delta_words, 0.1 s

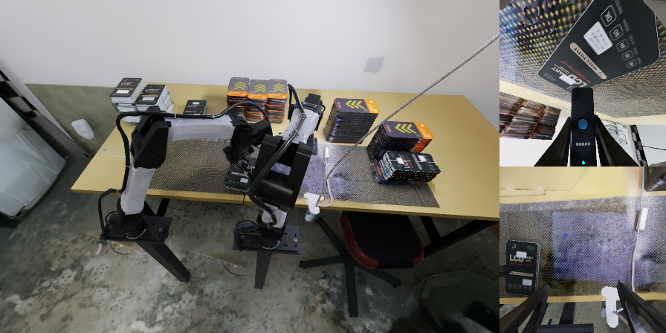R 166 589 553, 3 93 35, 99 1 -12, 91. L -51 644 575, -15 88 45, -84 12 -53, 31. Camera 737, 0 78 63, 100 0 0

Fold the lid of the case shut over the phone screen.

R open 1 L left 2 up 20 near 19 tipaway 2 tipright 2 close 7
